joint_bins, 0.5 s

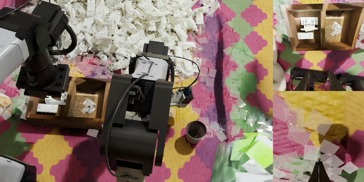R joints 7 103 58 -46 1 67, 287 -100 13, -2 -1 -100, -87 -50 3, 3. L joints -3 77 68 -81 0 -15, 209 119 163, -2 0 -100, 20 -98 0, 34. Camera -86 -175 870, 45 13 -88, 28 -96 0

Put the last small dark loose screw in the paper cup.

126 103 135 118 129 125 0 128 128 128 128 128 128 97
